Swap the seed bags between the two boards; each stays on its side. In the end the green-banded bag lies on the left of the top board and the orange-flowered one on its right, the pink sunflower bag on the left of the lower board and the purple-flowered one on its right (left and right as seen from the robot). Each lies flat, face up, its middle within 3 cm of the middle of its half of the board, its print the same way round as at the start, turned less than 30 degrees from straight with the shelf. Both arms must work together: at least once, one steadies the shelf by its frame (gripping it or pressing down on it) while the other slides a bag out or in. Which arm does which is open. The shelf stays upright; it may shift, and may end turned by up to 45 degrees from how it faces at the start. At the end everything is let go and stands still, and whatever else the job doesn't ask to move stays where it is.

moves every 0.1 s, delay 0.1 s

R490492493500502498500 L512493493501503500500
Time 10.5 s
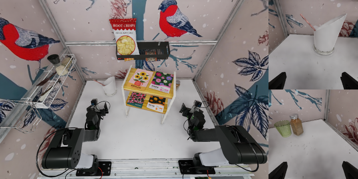C550 R604673358526520594596508472092 L432671359489519598599499512092

R481484486501504496500 L524486486502507500500
R476477480501505494500 L530481482504508499500
R480476474502507494500 L531477481505509499495
R485482470501509495500 L529483481504509500495
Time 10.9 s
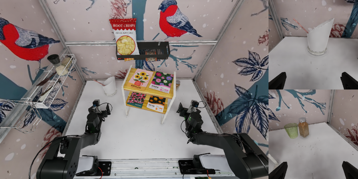C550 R593664353524514596596507474092 L442664353499513599600499501089

R486486468500510495500 L529486480502509500500
R495494476499509495500 L520492486501506500500
R497493474500509496495 L521491487501507501500
R496493470501508497495 L523492486501508501500
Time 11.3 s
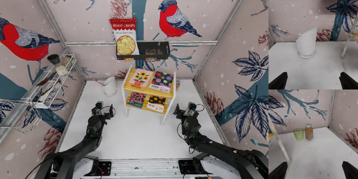C550 R587659347528511596596505472090 L449660349507509599600498493088

R487487465503505498500 L530489482502510501500
R494489473503505499500 L522490486502507501500
R498492472502506499500 L522489489501507502495
R496494469501505500500 L525490490500508502495
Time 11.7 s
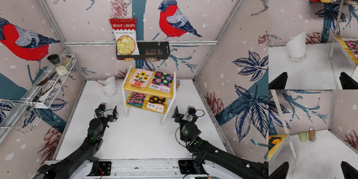C550 R581653338526505596596507473087 L458655344518506598598499482086

R490491464503502501500 L532485489501510503500
R488489464503500502500 L535477493501510502500
R489492466501500501500 L536471499501509502500
R489494469500499500500 L534470502501507501500
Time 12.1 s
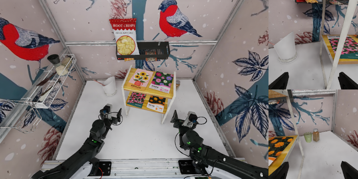C550 R571648326516501599598513484087 L471650341532506595595500468084

R482493478499498498495 L521479502501504501500
R476489486499496497495 L508490503
R471487491498495496500 L500496503
R478488494499496497500 L500494503
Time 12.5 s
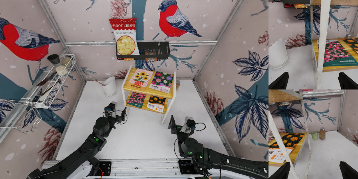C550 R563646321509502600599511491083 L475649341535508593593501465084

R481492499499497497500 L500491503
R483497503498498496500 L499490503
R481497505498498496500 L499490503
R481496505498497497500 L500489503
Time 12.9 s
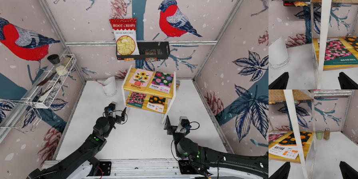C550 R557645321506503600600505494083 L475649341535509593594501465084

R484497504499496498500 L500489503
R488495503499497500500 L500489503
R489495503499497500500 L499489503
R488494503 L499489503
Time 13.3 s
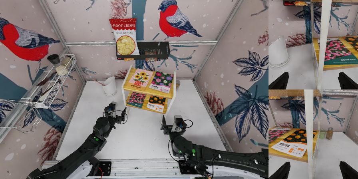C550 R552646322502505600600501498083 L475649341535509593594501465084

R489496503500498500500 L500489503
R489497503499498499500 L500489503
R492495502 L500489503
R495492502 L499489503
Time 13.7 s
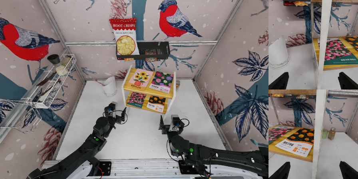C550 R549646323500506600600499500083 L475649341535509593594501465084

R497494501 L500489503
R498496501 L500489503
R499496501 L500489503
R499496501 L500489503
R499495501 L500489503
R499495501 L500489503
R499495501 L500489503
R499495501 L500489503
R499495501 L500489503
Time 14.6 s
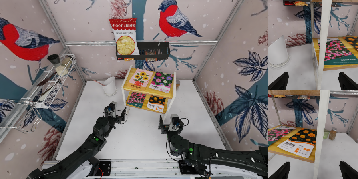C550 R549646323499506600600499501083 L475649341535509593594501465084

R499496501 L500489503
L500489503
L500489503
L500490503
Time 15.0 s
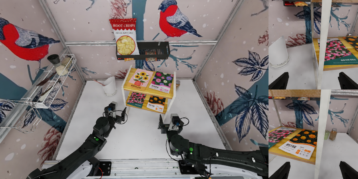C550 R548645323499506600600500501083 L475649341535508593594501465084

L501490502
L500491502
L500490503
L500490503
L500490503
L500491502
L500491502
L500491502
L499491502
L500491502
L500491502
R504500508500500500482 L509490509502499500482
R507500516500500500482 L518489515502499500482
R507500522501499500478 L523487521502499499477
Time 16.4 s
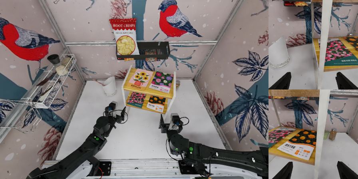C550 R551645327503507600600501497062 L478650343535511593594502465063

R503500523501497500487 L522482522504499498486
R498501522501495500483 L514479522506498497482
R495501521501495500490 L511478523507498496489
R493500513501495500486 L507481517506499496486
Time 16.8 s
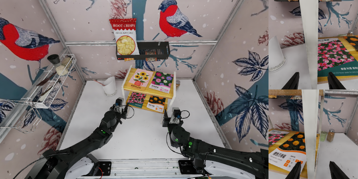C550 R553646334503507600600500497043 L483650349534512593594503465043

R492498506501495500491 L504483510505499497491
R493494501502496501495 L501482504505500497495
R496493500502497502500 L501483503505500497500
R497494500 L501484503505500497500
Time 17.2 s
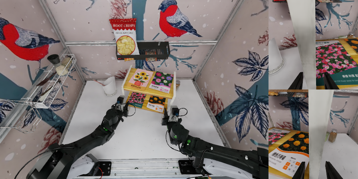C550 R552647335500508600600500500034 L484650351534512593594503465035

R498495500 L501484503505500497500
R499494500502499501486 L501484502504500497486
R499494500502499501486 L501486502504500498486
R499494500502499501493 L501486502504500498492
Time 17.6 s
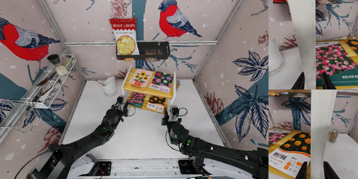C550 R551647335500508600600500500021 L484650351534511593594502465021

R499494500 L501486502504500498500
R499494500 L501486502504500498500
R499494500 L501486502504500498500
R499497500501500501487 L501489502503500498487
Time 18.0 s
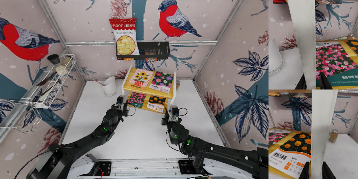C550 R551646335499507600600500501021 L484649351534510593594502465021

R500501500499500501487 L501494502501500499487
R500504499498500501494 L501499501500500499493
R500506499497500501500 L502501500499501501500
R500506503497498500500 L501501500499499501500
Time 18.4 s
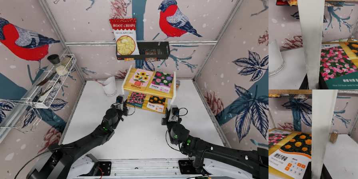C550 R551646335499507600600500501012 L484648352533509594594500467012

R500506507497497500500 L500501500500498502500
R501506514498494500490 L498501501500494502504
R501506519498492500490 L497501500500492502500
R499506524498489500504 L496501500500489502500
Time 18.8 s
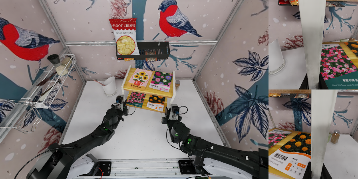C550 R552646339495508600600501505012 L483648352529510595596500471012

R498506526498488500500 L495501500500488502500
R497506520498490500490 L495501501500491502490
R496506517498491500490 L495501501500491502490
R496507515498492500504 L495501501500492502504
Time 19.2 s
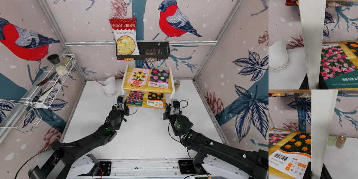C550 R552646346486508599599501514012 L483648351521510597598500479012

R496507515498492500500 L495500501500491502500
R496507510498494500500 L496501501500493502500
R496507508498494500490 L496501501500494502500
R496507508498495500490 L496500501500494502500
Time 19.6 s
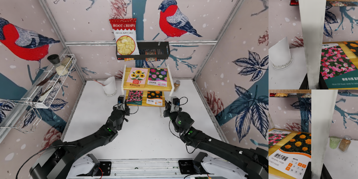C550 R552646350480508598598501520012 L483648351515510598599500485012

R497507508498495500504 L496500501500494502490
R496507506498496500500 L496500501500495502490
R497507503498498500500 L496500501500496503504
R497507501497498500490 L496500501500497503500
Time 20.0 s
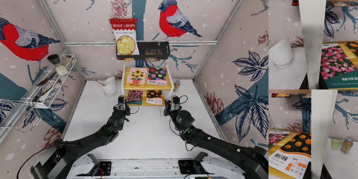C550 R552646352477508597597501523012 L482648351513510599599500487012

R497507501 L496500501500498503500
R497507501497499500514 L497501501500498503514
R497507501497499500514 L497500501500498503513
R497507501497499500511 L497500501500498502510
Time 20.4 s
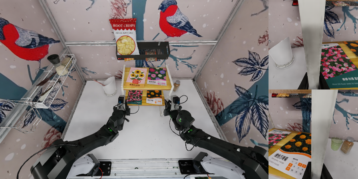C550 R551646352477508597597501523025 L482648351512510599599502487024

R498507500 L498501501
R499507500 L498501500
R499506500
R499505497498501500525 L499501500499500501526
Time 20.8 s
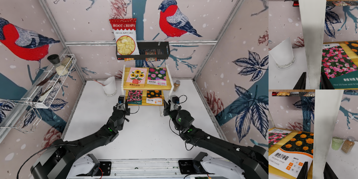C550 R551647352477509597597501523031 L482648351512509599599502488031

R500505494499502500525 L499502500499501501526
R500504492499503500514 L500501500499502500514
R501504493
R502504494
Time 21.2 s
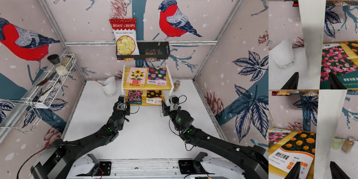C550 R551647351478509597597500523050 L482648351512509599599502487050

R503504495
R503504495
R502504495 L499502500
R502505495 L499503500
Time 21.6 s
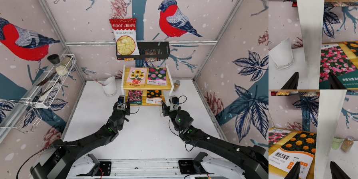C550 R551647351478509597598500522050 L482647351513509599599502487050

R502505495 L500504500
R502505495 L500504499
R501505495 L500503499
R501505495 L500503500
R501505495 L500503500
R502505496 L500503500
R502505496 L500503499
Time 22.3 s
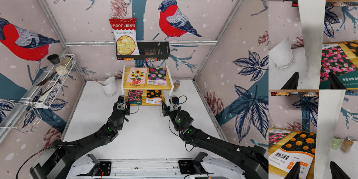C550 R551646351479509597598501521050 L482647351514509599599502486050

R502505496 L500503499
R502506496 L499503500
R501506496 L500503500
R501506496 L500503499
R501506496 L500503499
R502506496 L499503499
R502506496 L499503500
R502506496 L500503500
R502506497 L500503499
R502507497 L500503499
R501506497 L500503500
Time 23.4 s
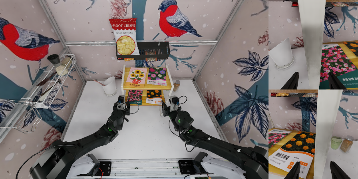C550 R551646351479509597598501521050 L482647351514509599599502486050

R501505497 L500503500
R501505497 L500503500
R501505498 L500503500
R501505498 L498503490
R501505498 L497503480
R501505498 L495504471499500501510
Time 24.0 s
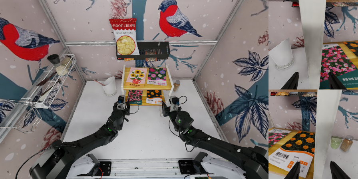C550 R551647350479509597598501521050 L482646350514508599599501486050

R501505498 L494510466498499502510
R501505498 L498509473497500511508
R501505498 L503505480496500519500
R500504498 L507500486497501526500
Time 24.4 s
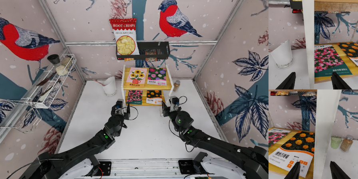C550 R551648350479510597598501521050 L483642340518507598598507482062

L510495489497502529500
L511490490499503530506
L510489491499503530506
L510490491499503531505
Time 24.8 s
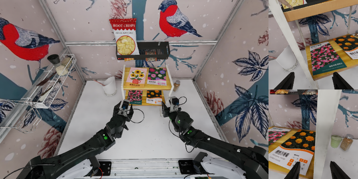C550 R551648350479510597598501521050 L488636337521511597592530477067

L510491492499503532500
L510491492499504532500
L509491493499504532500
L509493494499504532506
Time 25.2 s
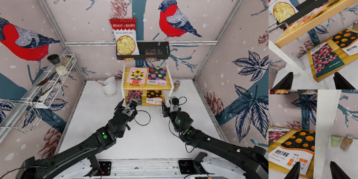C550 R551648350479510597598501521050 L491629336523514596582551473068

L510494495499505532506
L510497496499505532506
L510498496499505532500
L510498496499505532500
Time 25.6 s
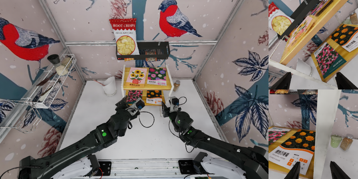C550 R551648350479510597598501521050 L495623334525519595564570469076

L510497496499506532500
L509498497499506532505
L508499497499506532505
L508501497499506532505
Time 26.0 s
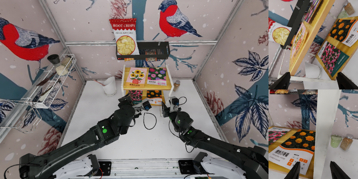C550 R551648350479510597598501521050 L499618334526525593541584466080

L508502498499506532500
L506503498499506531505
L505503498500506531500
L504504498500506531500
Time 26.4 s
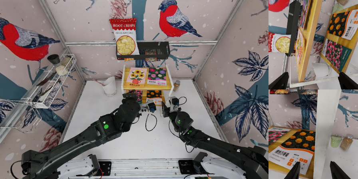C550 R551648350479510597598501521050 L502614333526532591512592464085

L504505498500506531500
L502507498499504524500
L500509499499501517500
L499510499499500510500
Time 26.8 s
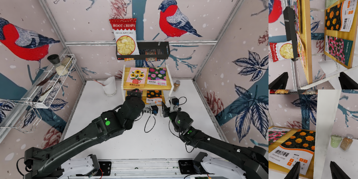C550 R551648350479510597598501521050 L503614333524537590493593464085

L500508499500499507500
L501506500500499505500
L501506500500499504500
L502506500500498503500
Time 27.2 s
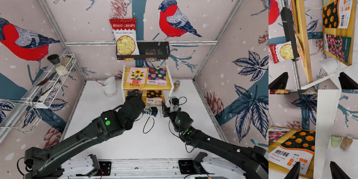C550 R551648350479510597598501521050 L502614333524538590490593464085

L502506500500498503500
L502506500500498503500
L502506501500498503500
L502506501499498503500
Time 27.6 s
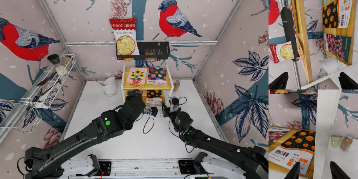C550 R551648350479510597598501521050 L502614333523538590490593464085

L502506500499499503500
L502505500
L501505500
L502504500
L502504501
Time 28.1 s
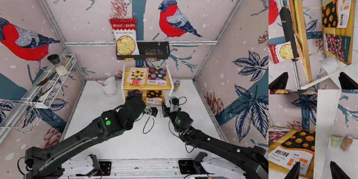C550 R551648350479510597598501521050 L502615333523538589489592463085

L502504500
L502504500
L502504501
L502504501
L502504500
L502504500
L502504501
L502504501
L502504501
R502499503501498501500 L502504515
R503499506503497501500 L501504530
R504500508503496501500 L502503536
R502500507502497500500 L504501541
R498502505501497499500 L508498541501502498500
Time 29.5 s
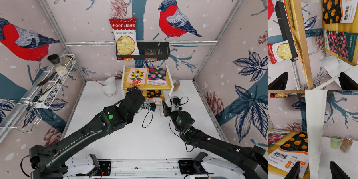C550 R553647351478506597598503522050 L501616344519541590487591461085

R497503502500497498500 L509496537502503497500
R498504502 L509500538502503498500
R499505502 L509503539502504498500
R500506503 L509512532501503498500
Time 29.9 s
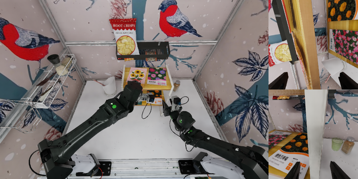C550 R552646351477505597597503523050 L501617355519540590488591461085

R500506503 L509521523501503498500
R500506503 L509529510501503498500
R500506503 L508538505
R501506503 L504530496
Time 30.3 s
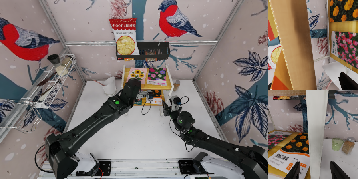C550 R552646351476505597597503524050 L502623360521538590489592463086

R500506503 L500520486
R501506503 L497520476497501502500
R501506503 L496520472496500503500
R500506503 L496520470496500503500
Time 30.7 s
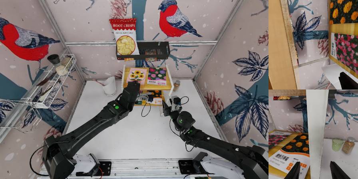C550 R552646351476505597597503524050 L502623356523535591491594467086

R501506503 L495520471495499503500
R501506503 L493520471495498503500
R501507503 L492519471495498503500
R501506503 L493507482500498502500
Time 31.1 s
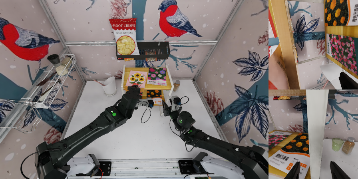C550 R552646351476505597597503524050 L501623346525535591490594467086

R501506503 L494498492505497501500
R501506503 L496491499508497500500
R501506503 L498488501509497500500
R501506503 L499484500511498498491
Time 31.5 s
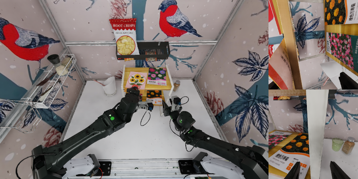C550 R552646351476505597597503524050 L501621346523530593490595472085

R500506502 L499484499513499497491
R499505501 L499485498513499497494
R499503501 L500486498512499497500
L500487499510499497500
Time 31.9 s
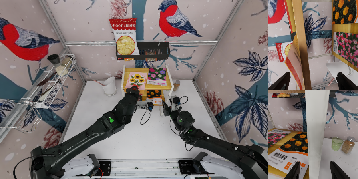C550 R552647352476506597597501524050 L501617345524520595491598482078

L500489497512499496483
L499490495515499495483
L500490494516499495491
L500489496513498495500
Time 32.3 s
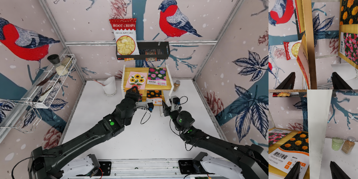C550 R552648352476507597597501524050 L501617344525509596493599493061

L499488497509498495500
L498490498506498496500
L498497498503499497500
L499501498
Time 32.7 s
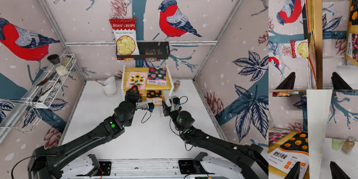C550 R552648352476507597597501524050 L501613344524502597496600499061

L499503498
L499504498
L499504498
L499504498
L499504498
L499504498
L499504498
L499504498
